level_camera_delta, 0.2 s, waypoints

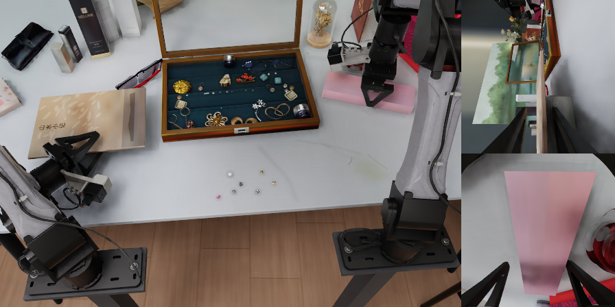R 312 685 662, 0 100 -5, 27 5 96, 92. L -298 658 490, 66 6 75, -1 100 -7, 41. Camera 719, -2 82 57, 100 3 0

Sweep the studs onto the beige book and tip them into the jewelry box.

R499505508503502500500 L500500500500500500499
